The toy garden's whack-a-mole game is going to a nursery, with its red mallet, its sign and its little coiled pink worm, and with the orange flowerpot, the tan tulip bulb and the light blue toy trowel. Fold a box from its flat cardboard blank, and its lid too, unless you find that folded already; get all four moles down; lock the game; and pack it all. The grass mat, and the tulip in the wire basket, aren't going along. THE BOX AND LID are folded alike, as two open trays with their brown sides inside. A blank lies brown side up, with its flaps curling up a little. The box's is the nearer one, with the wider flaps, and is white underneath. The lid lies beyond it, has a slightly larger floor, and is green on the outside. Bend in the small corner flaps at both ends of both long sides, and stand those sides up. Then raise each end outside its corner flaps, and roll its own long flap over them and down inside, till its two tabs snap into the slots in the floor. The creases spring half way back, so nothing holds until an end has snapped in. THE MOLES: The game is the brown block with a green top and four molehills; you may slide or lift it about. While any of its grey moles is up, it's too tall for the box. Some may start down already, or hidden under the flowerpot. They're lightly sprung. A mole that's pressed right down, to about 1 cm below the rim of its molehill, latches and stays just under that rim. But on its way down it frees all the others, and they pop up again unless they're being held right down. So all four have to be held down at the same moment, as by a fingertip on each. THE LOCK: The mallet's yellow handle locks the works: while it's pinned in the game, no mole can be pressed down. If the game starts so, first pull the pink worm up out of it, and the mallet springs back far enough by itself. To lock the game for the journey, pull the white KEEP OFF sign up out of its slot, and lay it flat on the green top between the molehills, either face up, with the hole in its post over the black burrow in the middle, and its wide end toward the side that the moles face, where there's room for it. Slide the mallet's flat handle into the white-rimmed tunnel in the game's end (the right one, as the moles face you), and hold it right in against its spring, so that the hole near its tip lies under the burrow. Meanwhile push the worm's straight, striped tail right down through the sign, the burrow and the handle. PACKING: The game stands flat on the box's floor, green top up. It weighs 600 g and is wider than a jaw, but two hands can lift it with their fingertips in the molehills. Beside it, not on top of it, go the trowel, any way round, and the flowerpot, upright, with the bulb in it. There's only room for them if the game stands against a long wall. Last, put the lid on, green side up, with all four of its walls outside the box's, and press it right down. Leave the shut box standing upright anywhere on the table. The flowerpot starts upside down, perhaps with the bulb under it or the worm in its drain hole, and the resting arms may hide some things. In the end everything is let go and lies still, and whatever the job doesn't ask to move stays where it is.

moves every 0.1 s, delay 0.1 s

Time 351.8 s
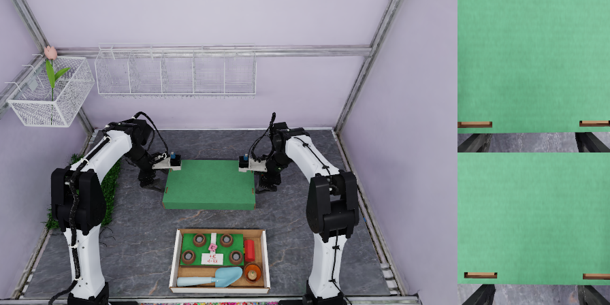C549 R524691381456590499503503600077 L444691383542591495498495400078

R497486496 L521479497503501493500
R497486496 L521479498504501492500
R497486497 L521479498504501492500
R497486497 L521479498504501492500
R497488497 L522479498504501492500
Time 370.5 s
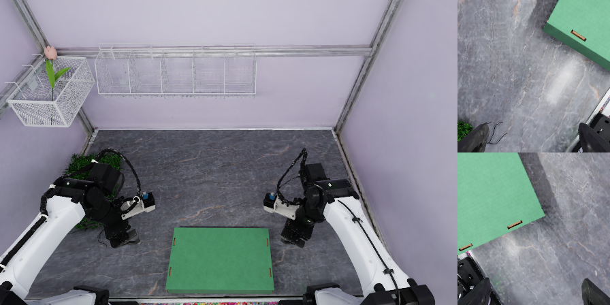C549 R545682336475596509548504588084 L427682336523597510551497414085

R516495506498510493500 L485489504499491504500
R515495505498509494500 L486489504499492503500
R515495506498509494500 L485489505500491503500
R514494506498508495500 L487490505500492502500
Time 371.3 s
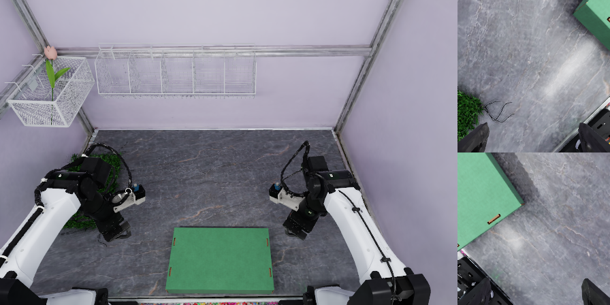C549 R549681339483598509559503581084 L420681339515598510562498421085

R511495503499505496500 L493490503501495501500
R509496502499504496500 L495491502501496500500
R508497500499503497500 L497491501
R507497501499502497500 L498491501
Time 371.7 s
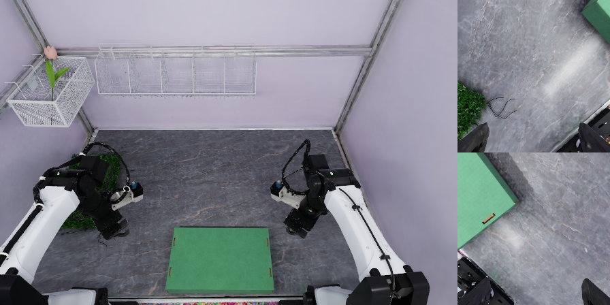C549 R550681340484598509561502579084 L419681339514599510564498423085

R507497501499501497500 L498491501
R507497501499501497500 L498491501
R507496501500501497500 L499492501
R507496501500501497500 L500494500
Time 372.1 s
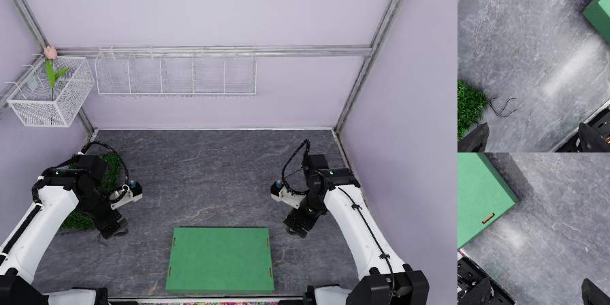C549 R550681340484598509561503579084 L418680340514598510564499423085

R507496501500501497500 L500494500
R507496501500501497500 L500494501
R507496501 L500494501
R506496501 L500494501
R505497501 L500494500
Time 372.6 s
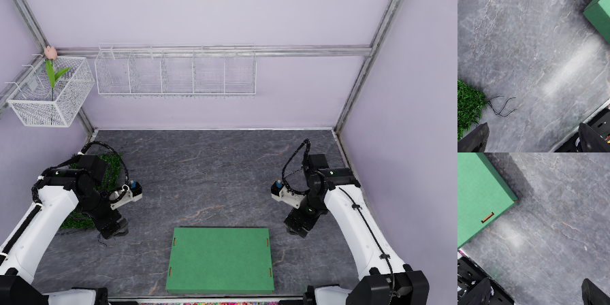C549 R551680340486599509562502579084 L418680339514599510565498424085

R504499500 L500494501
R503500499 L500495500
R503500499 L500495500
R502500500 L500496500
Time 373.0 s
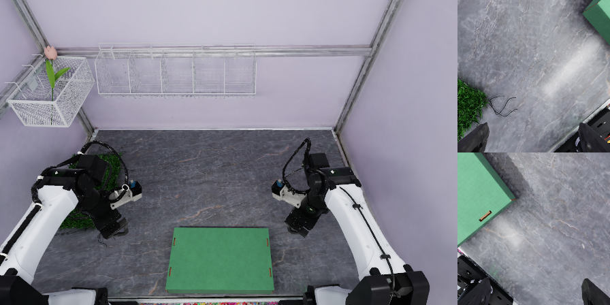C549 R552680340487599509562501578084 L418680339514598510565498424085

R502499500 L500495500
R502499500 L500496500
R502499500 L500496500
R502499500 L500496500
R502500500 L500496500
L500496500
L500496501
L500496501
L500497500
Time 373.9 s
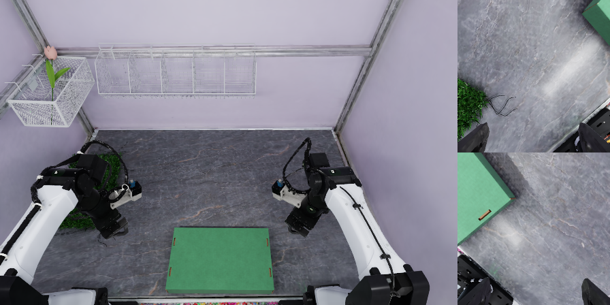C549 R552680340487599509562501578084 L418679340514598510565499424085

hold
hold
hold
hold
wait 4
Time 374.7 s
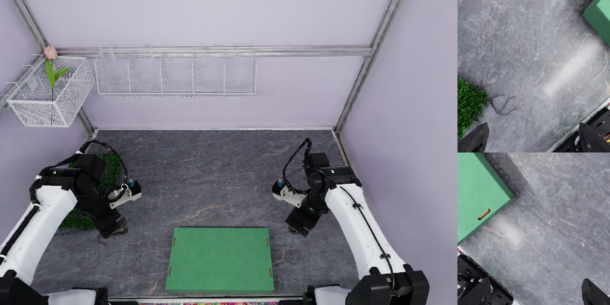C549 R552680340487599509562501578084 L418679339514598511565499424085

hold
hold
hold
hold
